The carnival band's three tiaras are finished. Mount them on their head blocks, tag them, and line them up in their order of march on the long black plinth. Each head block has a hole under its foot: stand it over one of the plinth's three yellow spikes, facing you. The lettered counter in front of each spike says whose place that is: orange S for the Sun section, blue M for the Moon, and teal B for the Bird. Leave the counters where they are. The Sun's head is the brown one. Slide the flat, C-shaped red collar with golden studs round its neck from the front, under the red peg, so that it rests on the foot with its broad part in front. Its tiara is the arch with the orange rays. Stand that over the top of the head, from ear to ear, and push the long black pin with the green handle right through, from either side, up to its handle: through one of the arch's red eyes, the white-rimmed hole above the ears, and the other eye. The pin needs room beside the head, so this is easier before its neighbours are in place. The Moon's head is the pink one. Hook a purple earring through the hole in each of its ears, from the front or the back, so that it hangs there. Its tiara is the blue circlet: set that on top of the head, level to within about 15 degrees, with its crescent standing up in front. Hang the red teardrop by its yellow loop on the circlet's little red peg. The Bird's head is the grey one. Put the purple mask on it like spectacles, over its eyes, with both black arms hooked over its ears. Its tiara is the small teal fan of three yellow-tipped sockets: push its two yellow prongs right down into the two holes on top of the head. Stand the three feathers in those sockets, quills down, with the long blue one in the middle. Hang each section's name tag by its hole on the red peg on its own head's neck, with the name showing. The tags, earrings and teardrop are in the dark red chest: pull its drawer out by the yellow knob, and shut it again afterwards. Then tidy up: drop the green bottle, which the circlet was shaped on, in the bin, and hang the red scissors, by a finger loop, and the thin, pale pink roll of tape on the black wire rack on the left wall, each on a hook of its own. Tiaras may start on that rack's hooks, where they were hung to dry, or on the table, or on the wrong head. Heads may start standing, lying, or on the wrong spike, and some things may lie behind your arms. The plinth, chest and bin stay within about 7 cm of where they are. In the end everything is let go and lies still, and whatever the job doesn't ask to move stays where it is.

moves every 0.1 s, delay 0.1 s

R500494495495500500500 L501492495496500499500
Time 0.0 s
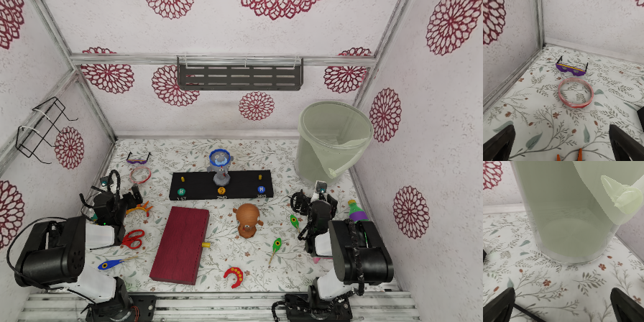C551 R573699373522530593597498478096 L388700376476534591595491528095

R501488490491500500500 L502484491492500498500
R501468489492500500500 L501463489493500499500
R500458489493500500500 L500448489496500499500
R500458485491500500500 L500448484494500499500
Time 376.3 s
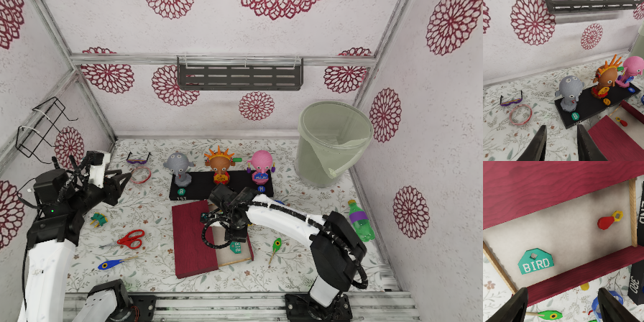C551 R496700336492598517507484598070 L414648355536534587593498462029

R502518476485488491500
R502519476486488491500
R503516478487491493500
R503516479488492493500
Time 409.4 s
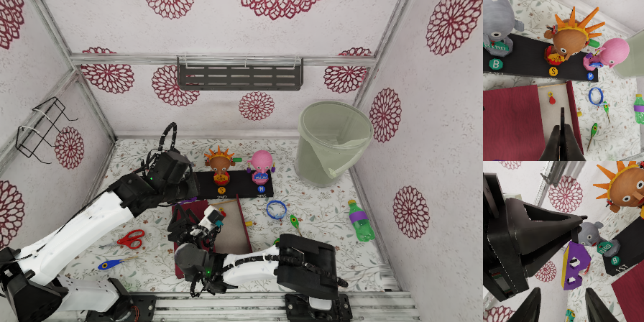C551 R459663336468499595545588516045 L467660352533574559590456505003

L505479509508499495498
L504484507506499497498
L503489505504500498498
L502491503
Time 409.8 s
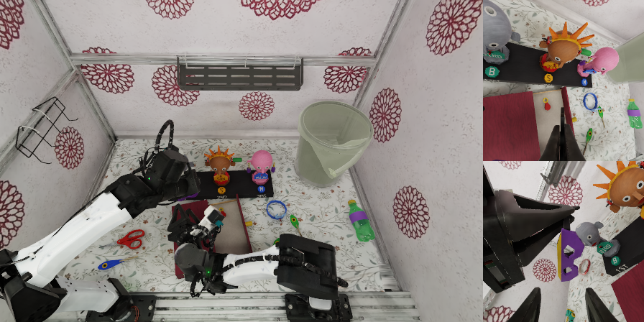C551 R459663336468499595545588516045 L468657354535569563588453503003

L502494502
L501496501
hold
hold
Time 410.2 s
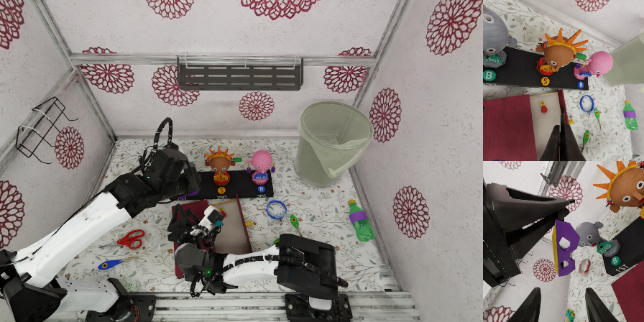C551 R459663336468499595545588516045 L468655355536568565587452502003

L500502499
L500503499
L500502499
L500502499
L500502499
L500502499
L500502499
L500502499
R497500508500499499500 L500502499
R494500515501498499500 L500502499
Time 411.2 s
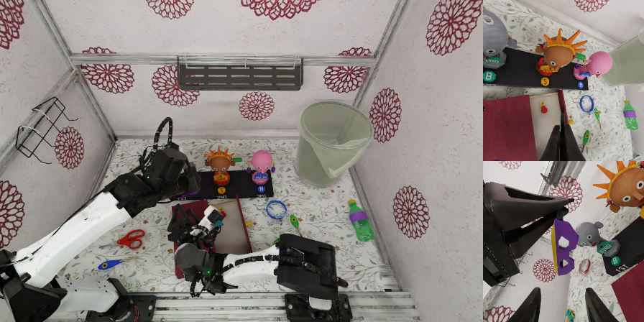C551 R459663337468499595545588516045 L468655355536568564588452502003

R492500518 L500502499
R492502515501497499500
R492500511501497499500
R494498508
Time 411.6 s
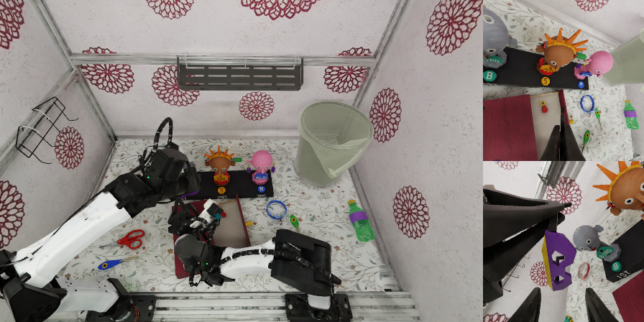C551 R458665343468500595546587516045 L468655355535568564588452502003

R495496506
R496497505
R496497506
R496498507
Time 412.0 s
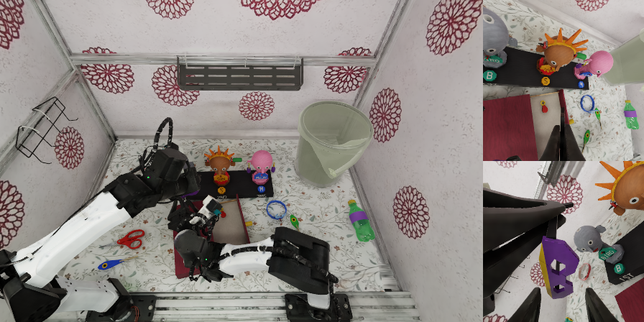C551 R457664345467500595546588516045 L468655355536568564588452502003

R496498507501500500500
R497498504
R497498501
R499498499
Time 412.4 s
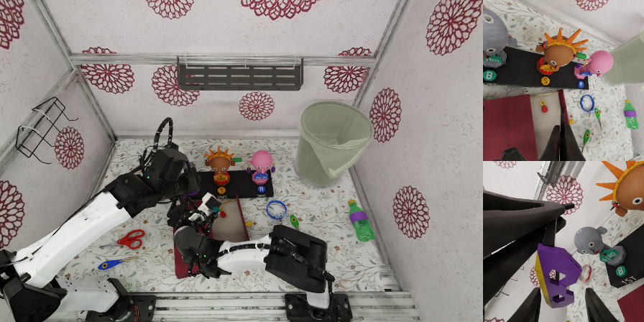C551 R457664347468499595545588516045 L468655355536568564588452502003

R499498499
R499498499
R499498499
R499498499
R499498499
R499498499
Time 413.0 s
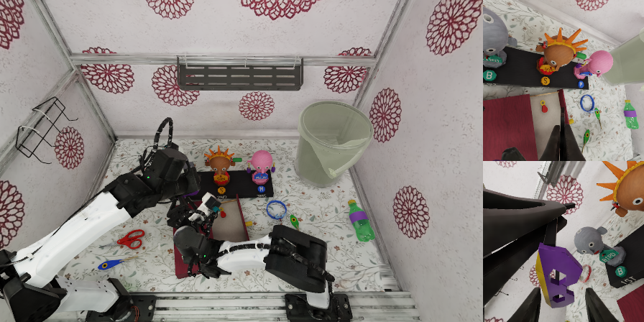C551 R457664347468499595546587516045 L468655355536568564588452502003

hold
hold
hold
hold
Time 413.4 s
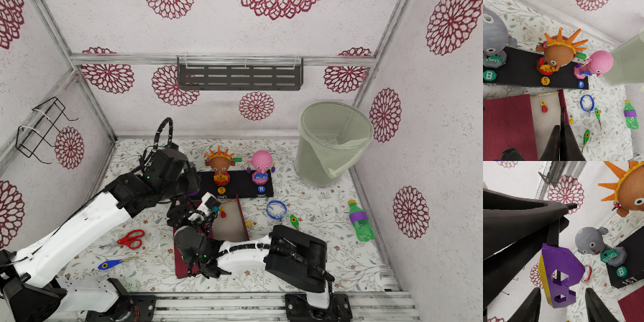C551 R457664347468499595546587517045 L468655355536568564588452502003

R500500500500499500474
R500500500500500500474
R500500500500500500486
R501501500500500499492
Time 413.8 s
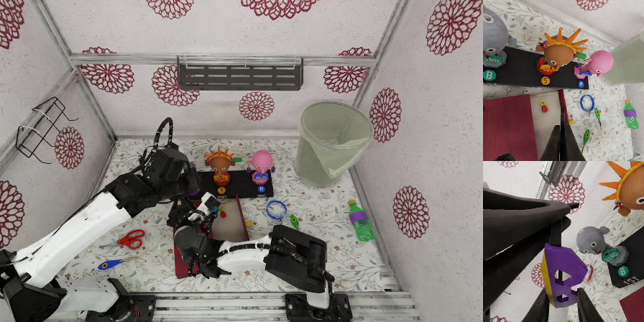C551 R456663347467498594545588517028 L468655355536568564588452502003

R501501500500500499492
R501501500500500499492
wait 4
L500501500500500500515
L500500500500500500515
L500501500500500500512
hold
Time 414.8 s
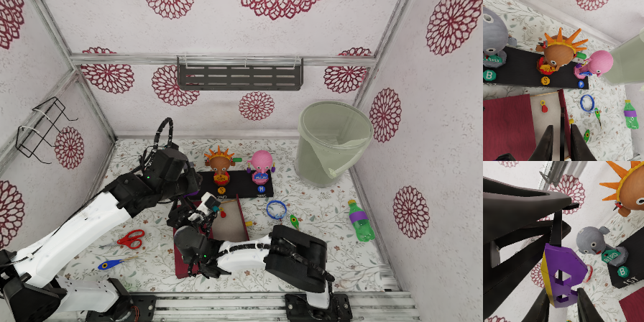C551 R456663347467498594546587517028 L468655355536568564588452502017

hold
hold
hold
hold
hold
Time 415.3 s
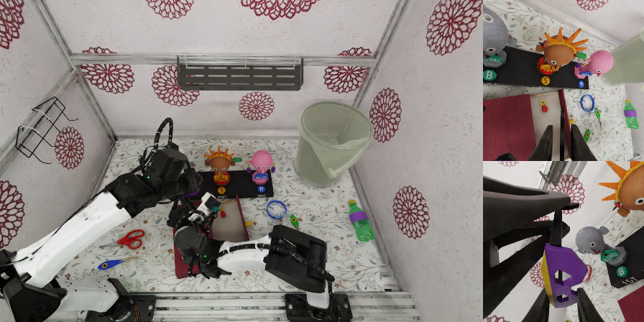C551 R456664347467499594546587517028 L468655355536568564588452502017

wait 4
L497494495
L493489489499500500500
L489482482500500501500
L485474477
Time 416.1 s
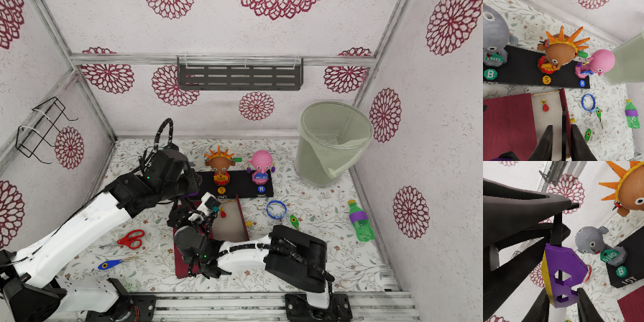C551 R456664347467499594546587517028 L467656353535570563588453503017

L475468478507503502500
R499499500499500502490 L464467482511504505500
L461474485513505508500
R493501508497499507490 L457487493514506511500
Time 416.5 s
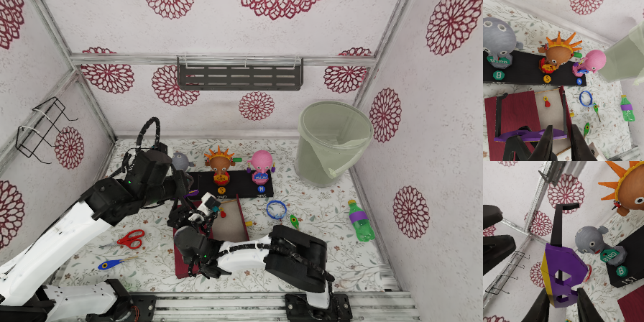C551 R456664347467499594546587517028 L460645347537563568588453495017

R488503516496499512490 L456498499514508513500
R485503518496499513490 L463502503513508512500
R479509524495499514490 L468497507516511511500
R475513528494499515490 L470495509518513510500
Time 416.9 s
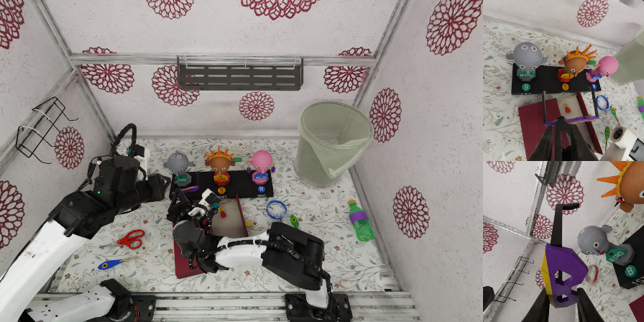C551 R454664352467499595535593513028 L445646347533559574593464487017

R474513528494499515490 L471495511518512510500
R474513531494499515490 L471493510519513510500
R473513531493498516490 L473491510520515510500
R474512529494498515490 L474491510519514510500
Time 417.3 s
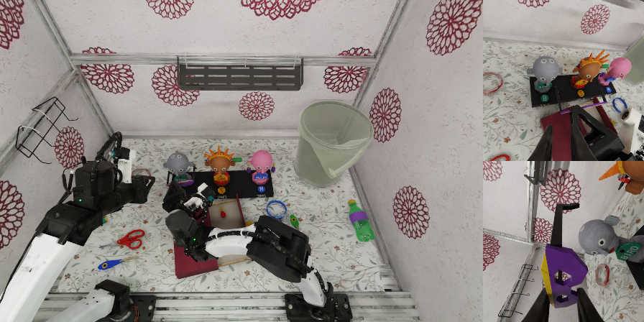C551 R447667362468499595520598508028 L430649351531552580595475480017

R476514528494499513490 L478490508519514510500
R480515525495499511490 L485488506518514509500
R481515522496499510490 L488488504517513508500
R485514519496499508490 L490487503515511507500
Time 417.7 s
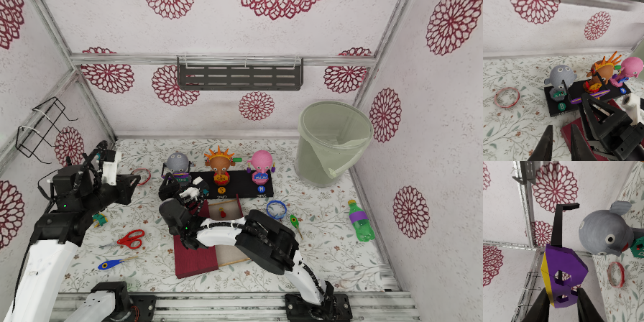C551 R442669371468499595507600503028 L420650354532545584595486472017

R487512516497499507490 L495487502513510506500
R490510513498500505490 L497488502511508505500
R491510512499500504490 L498490501509507504500
R493511511 L497492501508505503500
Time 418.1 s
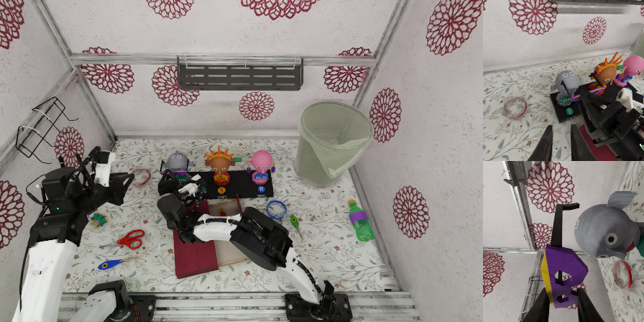C551 R439671375468499595500600501028 L417649355534539585594492466017

R493511511 L496493501507504503500
R494510510499500501490 L496493501506504503500
R493509510499500502490 L496492500506504503500
R494508508 L498493500506504502500
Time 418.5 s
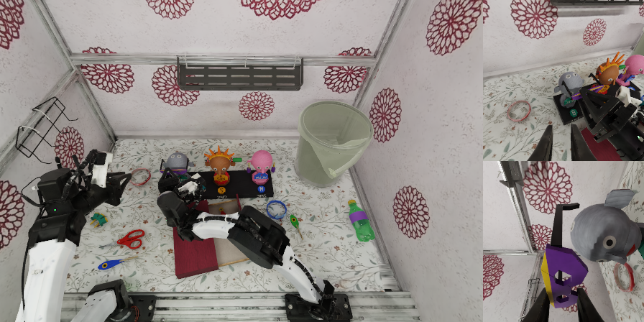C551 R439673378468499595498600500027 L414649355534537586594495465017

R495508506 L501494500504503501500
R496508504 L503495500503503501500
R496507503 L503493500503503501500
R496507502 L503493500503503501500
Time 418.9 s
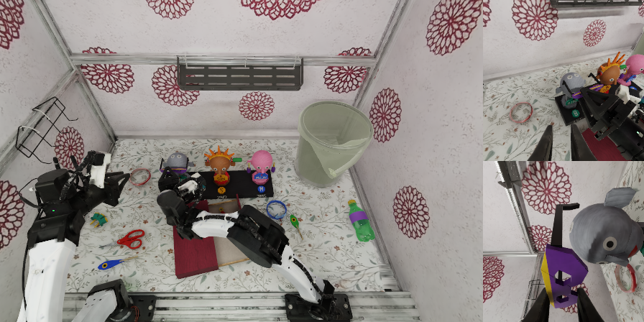C551 R438673379468499595497600500027 L414649355535537586593496464017

R496507502 L503493500503503500500
R497506502 L502494500503502500500
R498503501 L501495500
L500496500
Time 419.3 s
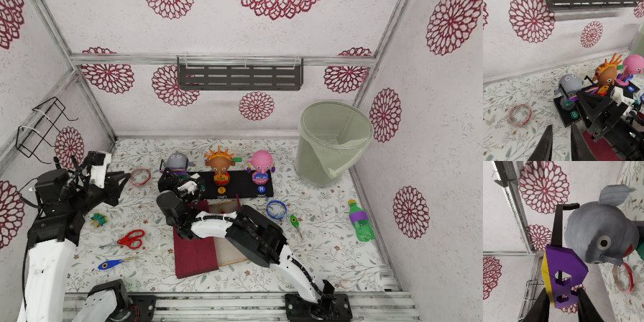C551 R437675379468500595498600499027 L415648355537535586592497462017

R500498500 L499498500
R500498500
hold
hold
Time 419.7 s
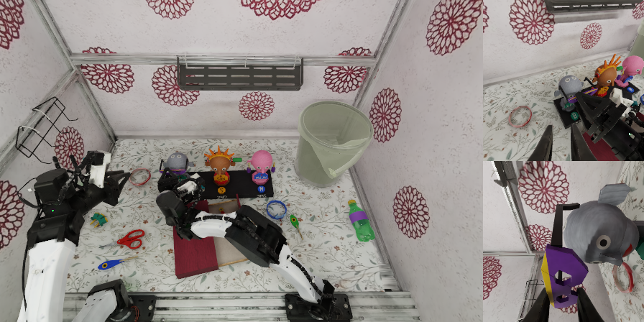C551 R437675379468500595498600499027 L415648355537534586592497462017

hold
R500503507
R499508513501500499490
R499512518
R500514518
R500510513
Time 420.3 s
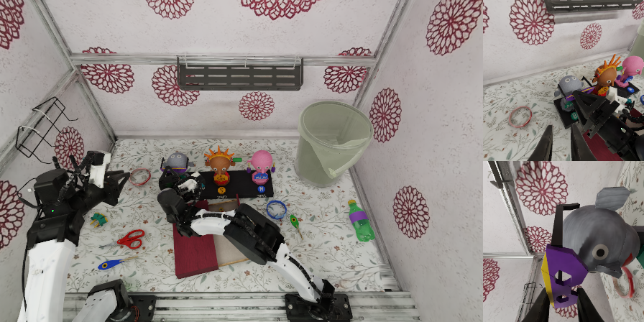C551 R437679384469500595499600499027 L415648355537534587592498462017

R499506507501500500490
R498504503
R498504501
R499506500
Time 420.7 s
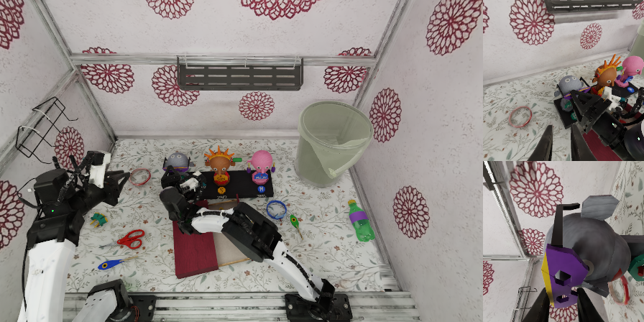C551 R437681386469501595499600499027 L415648355537534587592498462017

R499507500
R500507500
R500508500
R500505500
